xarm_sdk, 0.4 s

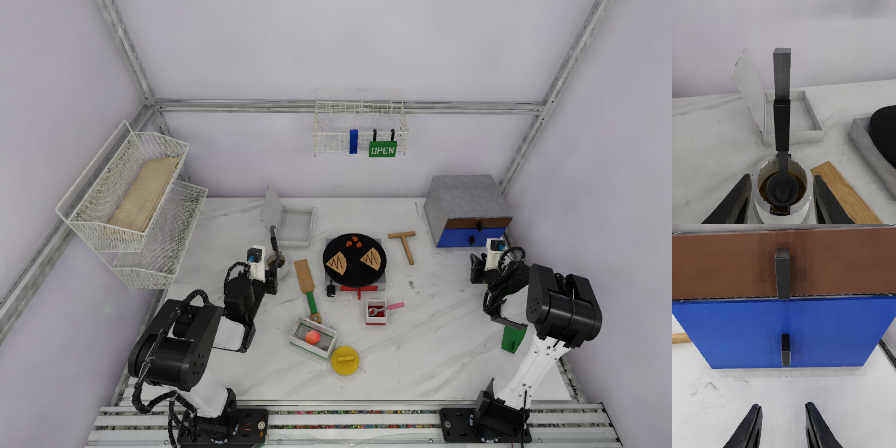R 446 -403 61, 95 4 -31, 4 -100 -1, 32. L 386 236 122, 97 -18 -17, -19 -98 0, 41. Camera -126 54 890, 65 -1 -76, 0 -100 1
right.set_servo_cartesian([446.0, -403.3, 61.2, -177.6, -71.9, -0.1])
right.set_gripper_position(298)
left.set_servo_cartesian([386.3, 236.5, 122.4, 178.5, -80.0, -9.3])
left.set_gripper_position(375)

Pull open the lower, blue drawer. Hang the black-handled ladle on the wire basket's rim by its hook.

right.set_servo_cartesian([447.2, -403.4, 64.0, -177.7, -72.7, -0.3])
right.set_gripper_position(293)
left.set_servo_cartesian([386.3, 236.5, 122.6, 178.5, -80.0, -9.3])
left.set_gripper_position(371)
